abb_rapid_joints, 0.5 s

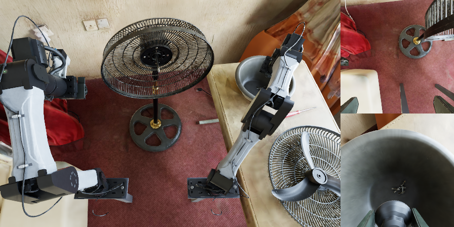R joints -31 127 122 -52 0 0, 483 -513 159, 47 -27 -84, -50 -86 0, 45. L joints 14 78 99 -85 5 11, 273 283 302, 46 2 -89, 3 -100 0, 92. Camera -99 -42 842, 47 -1 -88, -1 -100 1
T_ROB_R: MoveAbsJ [-30.6,127.1,122.0,-52.0,0.0,-0.3], vmax, fine, tool0;
T_ROB_R: g_MoveTo 44.6;
T_ROB_L: MoveAbsJ [13.9,77.8,99.3,-85.0,5.2,10.9], vmax, fine, tool0;
T_ROB_L: g_MoveTo 92.2;

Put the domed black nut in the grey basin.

T_ROB_R: MoveAbsJ [-30.7,131.0,127.5,-53.2,-0.3,-0.4], vmax, fine, tool0;
T_ROB_R: g_MoveTo 0.0;
